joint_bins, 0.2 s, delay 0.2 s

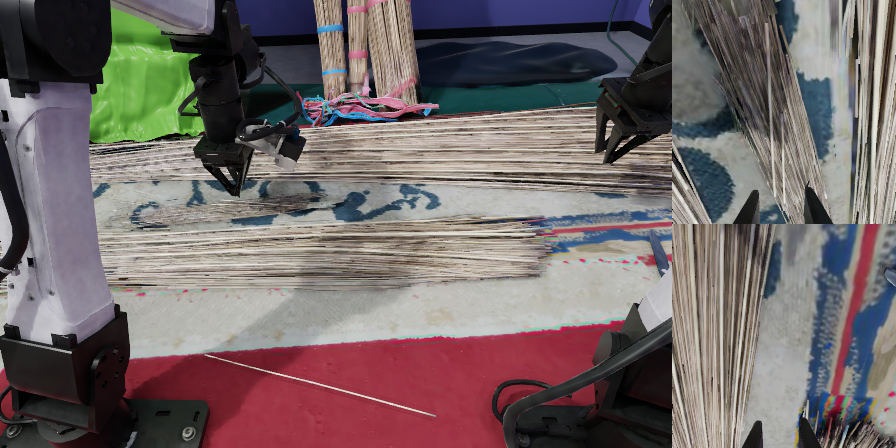R joints -21 108 91 -65 -4 62, 366 -372 110, 16 4 -99, -98 -13 -16, 18. L joints -11 114 87 -64 0 86, 364 182 52, -2 0 -100, -99 11 2, 24. Camera -164 6 432, 75 3 -66, 2 -100 -2

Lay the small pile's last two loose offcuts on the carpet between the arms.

128 128 128 128 128 128 51 129 129 124 134 128 127 68
